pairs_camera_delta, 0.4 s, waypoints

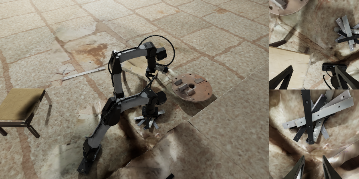R 101 190 1192, 3 63 77, 99 6 -9, 41. L 131 -102 1303, 12 67 74, -30 73 -61, 93. Camera 1112, 0 -69 -72

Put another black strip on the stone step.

R: position x=-4 y=-37 z=+18 rotation rx=+1.3 ry=-1.5 rz=-2.5 grip=+1 | L: position x=+0 y=+0 z=+0 rotation rx=+0.1 ry=+0.1 rz=+0.0
